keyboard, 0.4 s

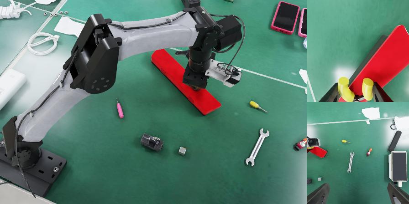R 359 380 228, 18 88 43, 91 2 -41, 92. L 148 636 452, 15 98 10, -35 14 -92, 52. Camera 696, 1 86 51, 100 -2 0

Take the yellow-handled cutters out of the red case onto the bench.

R> a11 f19 w10 i2 q4 l1 L> a21 r38 w1 k1 e2 j1 x41
